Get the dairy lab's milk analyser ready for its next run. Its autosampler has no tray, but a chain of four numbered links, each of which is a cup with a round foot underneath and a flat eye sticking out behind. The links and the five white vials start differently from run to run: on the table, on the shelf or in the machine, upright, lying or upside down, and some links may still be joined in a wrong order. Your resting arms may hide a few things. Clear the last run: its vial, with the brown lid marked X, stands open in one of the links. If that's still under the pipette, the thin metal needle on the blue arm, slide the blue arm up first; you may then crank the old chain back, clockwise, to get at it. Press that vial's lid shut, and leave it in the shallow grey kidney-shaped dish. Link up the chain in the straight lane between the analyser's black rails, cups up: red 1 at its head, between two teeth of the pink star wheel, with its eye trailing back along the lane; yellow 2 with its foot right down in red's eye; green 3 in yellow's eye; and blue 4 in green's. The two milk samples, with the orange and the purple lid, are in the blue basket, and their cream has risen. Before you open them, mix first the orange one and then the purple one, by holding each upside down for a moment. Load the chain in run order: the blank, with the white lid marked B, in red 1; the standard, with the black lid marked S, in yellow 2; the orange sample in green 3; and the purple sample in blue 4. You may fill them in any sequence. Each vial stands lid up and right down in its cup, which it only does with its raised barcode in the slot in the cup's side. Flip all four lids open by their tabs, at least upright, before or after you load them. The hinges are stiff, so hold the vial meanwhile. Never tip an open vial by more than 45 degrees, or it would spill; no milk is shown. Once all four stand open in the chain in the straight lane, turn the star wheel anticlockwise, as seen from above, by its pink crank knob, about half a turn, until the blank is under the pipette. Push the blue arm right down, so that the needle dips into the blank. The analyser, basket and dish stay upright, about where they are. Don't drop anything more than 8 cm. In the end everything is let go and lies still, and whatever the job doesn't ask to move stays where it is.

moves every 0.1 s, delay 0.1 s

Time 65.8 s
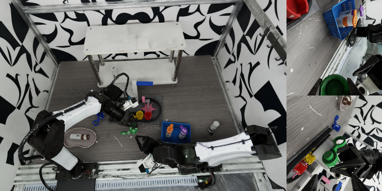C559 R492697310431542559443419490055 L485703329572564472549425456039

R502504501 L493503570568505494490
R502502501 L492499570568503495490
R501502500 L490496564563501497490
L488494559559499498490
L489499547547498499490
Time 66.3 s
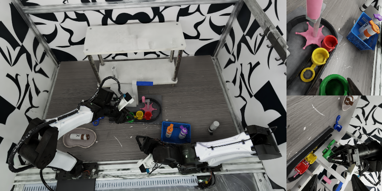C559 R492697310432543559441419490055 L480709345576564512541468414039

L492504537536497499490
L495510528524497500490
L496517522515497501490
L497514519510497502490
L498507518509497501490
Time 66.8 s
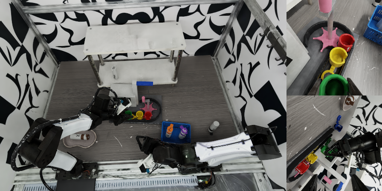C559 R492698310432543559441420490055 L477716350575560528541492409039

L498498518509497500490
L499496517509498500490
L498498515507498501490
L497499514506498501490
L497499512505498501490
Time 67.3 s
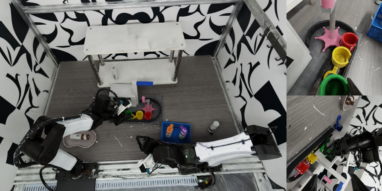C559 R492698310432543559441420490055 L477717351575559530541495409039

L499498509504498500490
L501497506503499500490
L501498503
hold
hold
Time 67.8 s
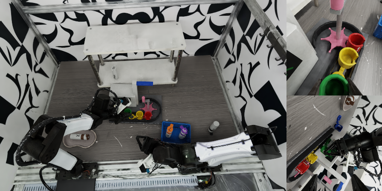C559 R492698310432543559441420490055 L476717354574558534543499410039

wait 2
L506501500
L510502499499500499490
L512502500
L514499500500499498490
L511496502
L508498503500498498490
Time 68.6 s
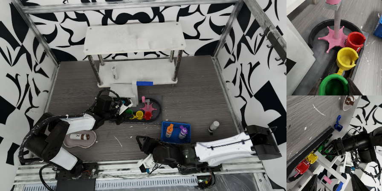C559 R492698310432543559441420490055 L478719354573559534542499409039

L505501503
L504504502
L504503501
L504501500
L503500499
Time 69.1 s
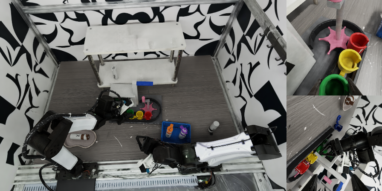C559 R492698310432543559441420490055 L479720355573558535544499410039

L503499498
L503500498
L503500498
L502500498
L500501498
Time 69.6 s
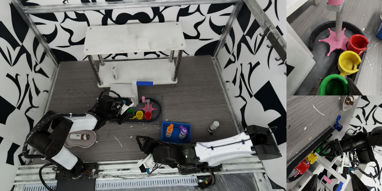C559 R492698310432543559441420490055 L480720355574558535544499410039

hold
hold
hold
hold
hold
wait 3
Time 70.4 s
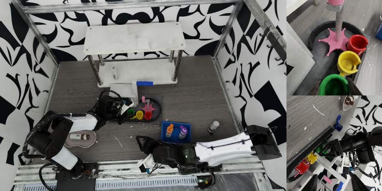C559 R492698310432543559441420490056 L480720355574558535544498410039

L500502500
L500504500
L500506500
L500509500
L501510500
L501510500
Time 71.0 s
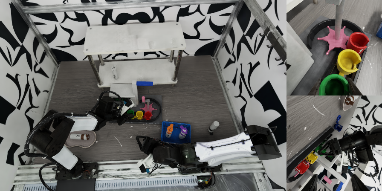C559 R492698310432543559441420490056 L480722354574558535544498410039

L500508500
L500504501
L500500500
hold
hold
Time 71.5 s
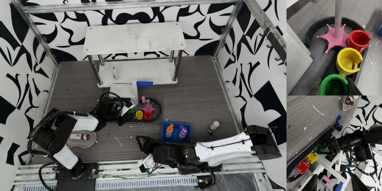C559 R492698310432543559441420490056 L480724354574558535544498410039

hold
L500501499499500500521
L499502499499500501521
L497501494498501501515
L495500491497502502500
L488497486497502502500
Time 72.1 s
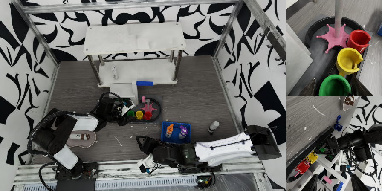C559 R492698310432543559441420490056 L480724354574558535544498410059

L482492483497502502500
L472486482497501501500
L465482484497500501500
L451483488497495502500
L441486489497492502500
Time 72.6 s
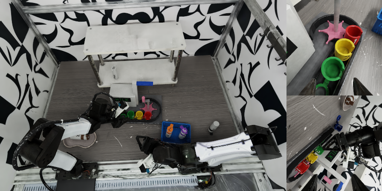C559 R492698310432543559441420490056 L471718350572559536547498412059

L435491487497488502507
L434495484497487501507
L435494489503486500500
L435491496508484499500
L444512498502485500500
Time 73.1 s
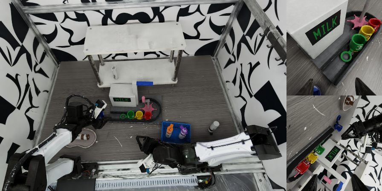C559 R492698310432543559441420490056 L443711350560556556567502426065

L453532498494487499500
L475531497492494499500
L490518497496499499500
L501498500503503499500
L502492502505503499500
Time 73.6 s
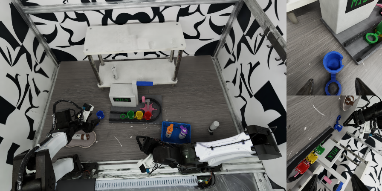C559 R492698310432543559441420490056 L428721349549561562580497440065

L503494500503503499500
L503495499502503499500
L503497499502503499500
L501498499
L501499499
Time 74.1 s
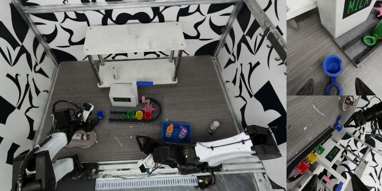C559 R492698310432543559441420490056 L429719349552558563578499437065

hold
hold
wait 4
L502504513502497501500
L505508526505494501500
L509515527503494501500
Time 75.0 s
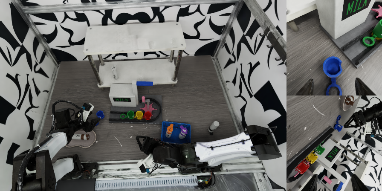C559 R492698310432543559441420490056 L429719350552557563577499437065

L512518523501496500500
L508511519502496500500
L505508516501497500500
L502502513502497501500
L501499510502497501500
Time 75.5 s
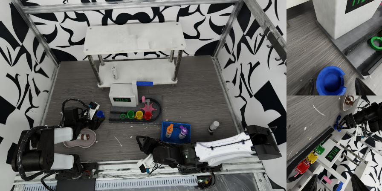C559 R492698310432543559441420490056 L434727355552559561578497437065

L500496509503497501500
L499497509502497501500
L499498507502497501500
L500498507
L500499506
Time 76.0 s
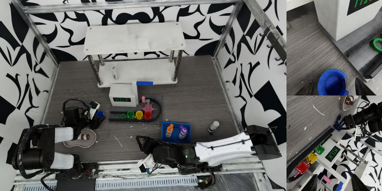C559 R492698310432543559441420490056 L434727356551559563578499438065

L499500504
L499499503
L500498502
L500498501
hold
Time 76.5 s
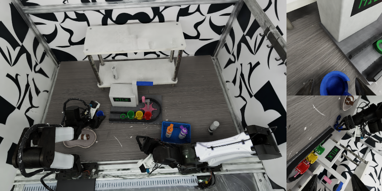C559 R492698310432543559441420490056 L433727357549559564580499440065

hold
hold
L500499500500501500462
L500499500500501500462
L501500500500501500479
L501501499500501500490
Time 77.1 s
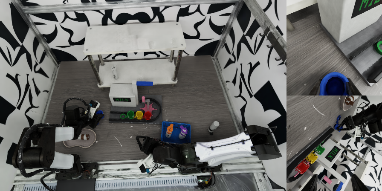C559 R492698310432543559441420490056 L433727357549558565580499440038

L500500499500501500490
L500501499500501500490
L501489499
L502477499
L515474487495518503490
L528481474489534507490
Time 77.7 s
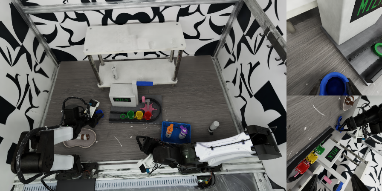C559 R492698310432543559441420490056 L434722358550558565579501439038

L539485469487545507490
L545487464488549505490
L546488465491549501490
L546485468495549497490
L546490479498545494490
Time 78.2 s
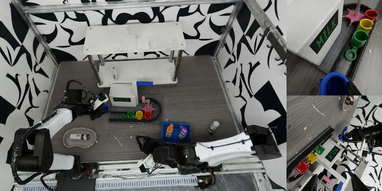C559 R492698310432543559441420490056 L446711357567564536545503411038

L546494488499541492490
L535508491498531492490
L525517490497521493490
L512524484495512495490
L506525483493507497490
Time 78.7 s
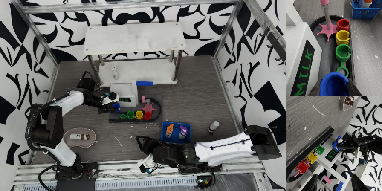C559 R492698310432543559441420490056 L461711358579561502499504400038

L503517485494504497490
L502512486494503497490
L502507487495502497490
L503506488495502497490
L502506488494501498490
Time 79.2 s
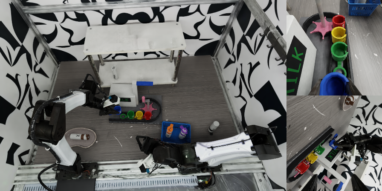C559 R492698310432543559441420490056 L462715357580560499495504400038

L502506488494501498490
L502505489494501498490
L502504492496501499490
L501501495
L500500498
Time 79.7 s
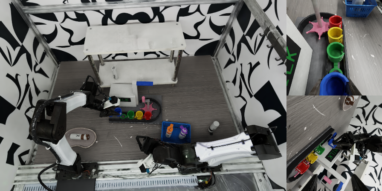C559 R492698310432543559441420490056 L462716355581559496495500400038

hold
hold
hold
hold
hold
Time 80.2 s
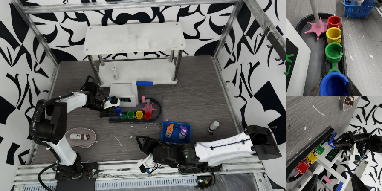C559 R492698310432543559441420490056 L462716354581558495494499400038

hold
L506500501
L511500500500501500490
L515500500501502499490
L511500501
L508502504
L506504505
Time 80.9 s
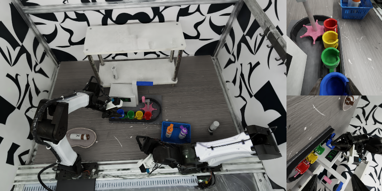C559 R492698310432543559441420490056 L466717353581558492491499400038

L506505503
L505507502
L503509502
L502509502
L501507502
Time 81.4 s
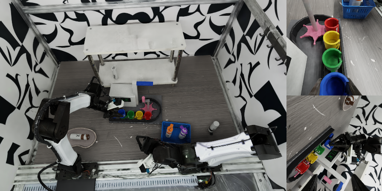C559 R492698310432543559441420490056 L467719353581558493491500400038

L501503502
L501501502
L501501502
L501501501
hold
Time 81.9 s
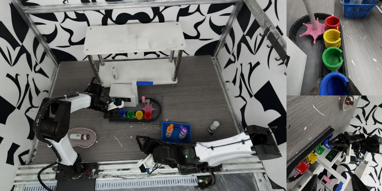C559 R492698310432543559441420490056 L467720354581558493492500400038

hold
L501503500
L501505500
L500507500
L500508500
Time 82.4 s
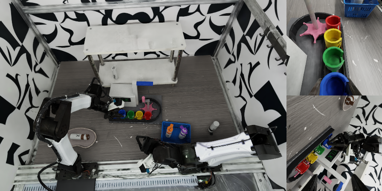C559 R492698310432543559441420490056 L468721354581558493492499400038

L500508501
L500508501
L500507500
L500504500
L499503500
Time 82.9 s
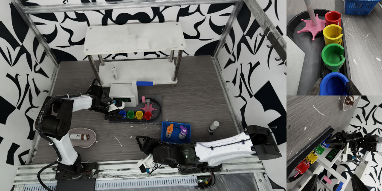C559 R492698310432543559441420490056 L468724354582557493492499400038

L499503500
L499503500
L499503500
L499503500
L499503500
L499503500
L499503499
L499503499
L499503499
L499503499
L500500500500500500490
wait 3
L500495501500500500516
L500489502500500500516
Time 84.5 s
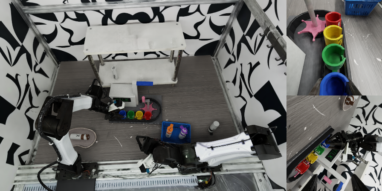C559 R492698310432543559441420490056 L468724354582557493492500400039

L500490500500500500513
L500489500500501500500
L497487499
L494485497500502500500
L485483498498500502500
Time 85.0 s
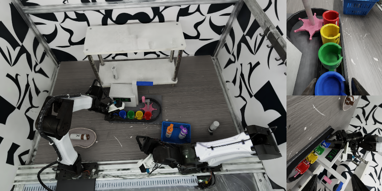C559 R492698310432543559441420490056 L467724352581557491492496400053

L478480499496499504500
L468469505495490512500
L463459510495484519500
L467441514501475524500
L473429517506468526500
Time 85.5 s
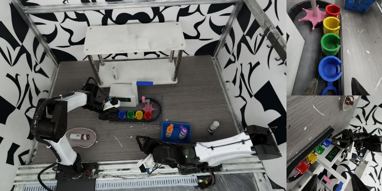C559 R492698310432543559441420490056 L459718353575565494501490400053

L476431520509460523500
L477438526511454520500
L478448537512449512500
L478451548516446505500
L481449560521444497500
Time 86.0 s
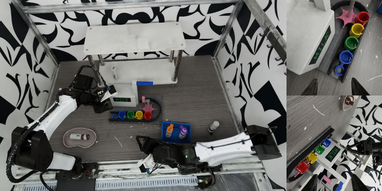C559 R492698310432543559441420490056 L453698358551581529544505410053

L484445566526444490500
L488446570529445482500
L490448570531446477500
L495460565529452474500
L500472560527458473500
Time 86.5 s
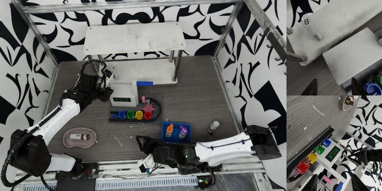C559 R492698310432543559441420490056 L451689378528567569586514452053

L501486552522468477500
L502491548519476481500
L501491548516483487500
L501493549514488491500
L500492546512491494500
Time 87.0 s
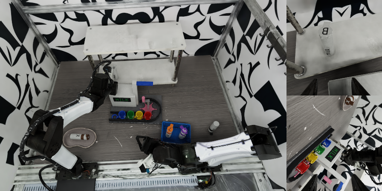C559 R492698310432543559441420490056 L453699393515556582598503480053

L499489544511493495500
L494486531508494497500
L492484519506494498500
L492483511505495498500
L493483509505496499500
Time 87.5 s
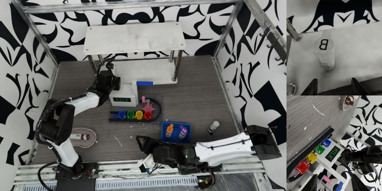C559 R492698310432543559441420490056 L455703403514551585599501483053

L493483509505496499500
L493483509505496499500
L494483509505496499500
L496484507505497499500
L498488505504498499500
L499491502503499499500
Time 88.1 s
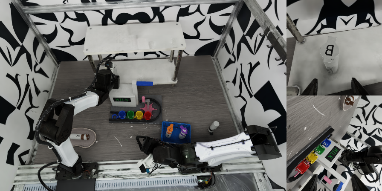C559 R492698310432543559441420490056 L453701405511549586599501486053

L500492502
L501493501
L501494501
L501495500
L501496500
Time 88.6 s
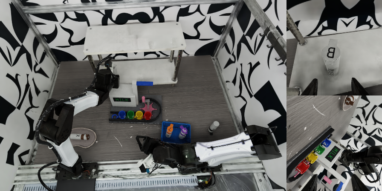C559 R492698310432543559441420490056 L453700405511548587599501487053

L500496500
L500497499
L500497499
L500497499
L500497499
L500498499
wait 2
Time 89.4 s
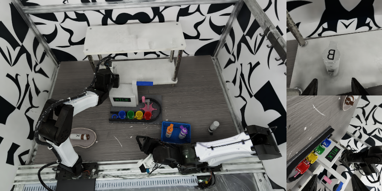C559 R492698310432543559441420490056 L453698405511547588599501487053

L500502500
L500502500
L501503511499509500500
L502504522500518500500
L503509529500518500500
L508520530498515501500
L515529520496511502500
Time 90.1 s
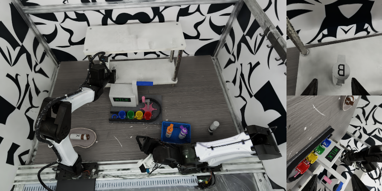C559 R492698310432543559441420490056 L449695413518544588598499480053

L516529514496508503500
L513522507497506502500
L510517503498505502500
L508514501498504502500
L508514501498504502500
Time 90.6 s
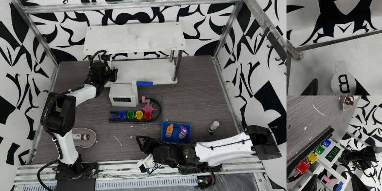C559 R492698310432543559441420490056 L451700417523546586597499475053

L508514501498503502500
L507514501498503502500
L506513500498503502500
L505509499
L504503499
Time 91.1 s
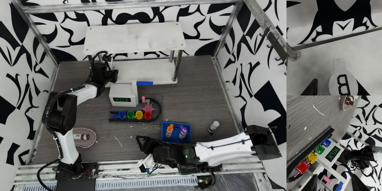C559 R492698310432543559441420490056 L452703418524547585596500473053

L503500500
L502499500
hold
hold
hold
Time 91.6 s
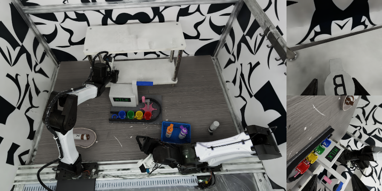C559 R492698310432543559441420490056 L452703418525548584596500472053

hold
L500500500500499500464
L500500500500499500464
L500500500500499500480
L499500500500499500489
L499501500500499500489
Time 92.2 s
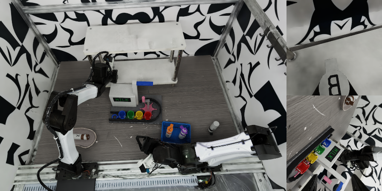C559 R492698310432543559441420490056 L453703418525547584596500471030

L499500500500499499489
R500492499487491508460 L498495499
R500485497474481516460 L498488498
R503469502472478525463 L496486484500500500490
R503464498476474528484 L494483469500501500490
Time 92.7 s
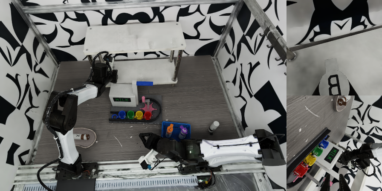C559 R493692314425540552452412498011 L453703417525548584596500471030

R500464492484471527500 L485482459
R499457491490469529500 L478479456500502500490
R501452491499467528500 L469480460499501500490
R504446492506466528500 L463485461498500500490
R510464505507474520500 L460485457497498501490
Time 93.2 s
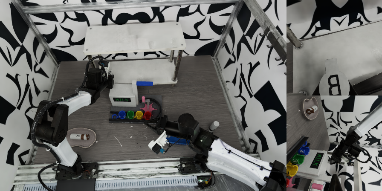C559 R498676322406516531485401507000 L448698404526549583596500471030

R515485519505481512500 L464483451496497501490
R511496511503487507500 L481474445497499501490
R504497497502488504500 L493468443
R499493484503489504500 L512468440499506501490
R500493488503493503500 L528473436499511501490
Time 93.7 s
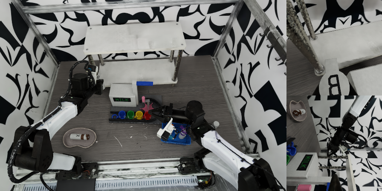C559 R502672330402503518497400504000 L439686386524548584596499473030

R500497493501496501500 L540487432497517501490
R501501496 L542498431496520502490
R501502498 L542506432496522502490
R501503499 L544508433496523502490
R500503500 L545506434497524502490
